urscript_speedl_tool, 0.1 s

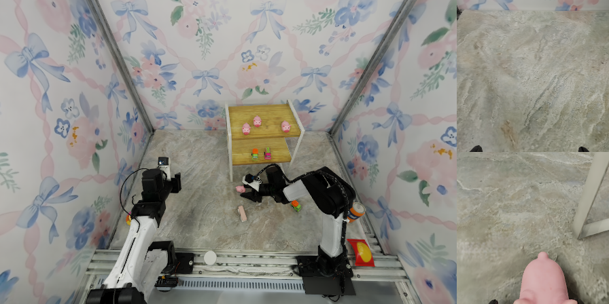R 73 856 444, -86 48 20, 23 2 97, 50. L -246 689 434, 2 50 87, 100 0 -2, 62. Camera 869, 0 78 63, 100 1 0

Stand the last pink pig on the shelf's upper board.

speedl(in_tool([0.000, 0.000, 0.000, -0.02, 0.04, -0.01]), a=5) # right
rq_move(142) # right
speedl(in_tool([0.000, 0.000, 0.000, 0.00, 0.00, 0.00]), a=5) # left
rq_move(80) # left
